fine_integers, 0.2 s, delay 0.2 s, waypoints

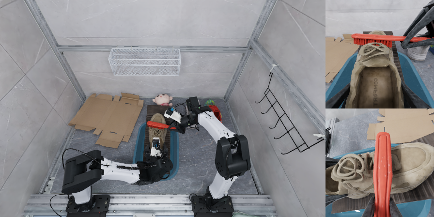R 339 -96 182, 6 76 -64, 96 -21 -16, 19. L 256 -27 148, 98 -2 -22, -2 -100 -1, 71. Camera -129 -52 899, 65 -1 -76, 0 -100 1
33938,-9566,18213,-19152,-14233,-7365,1918,25627,-2711,14772,24431,-350,19578,7089

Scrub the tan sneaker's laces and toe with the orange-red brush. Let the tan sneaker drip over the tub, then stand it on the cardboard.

35091,-10200,17534,-19517,-14308,-7325,0,25638,-2713,14776,24352,-215,19563,3032
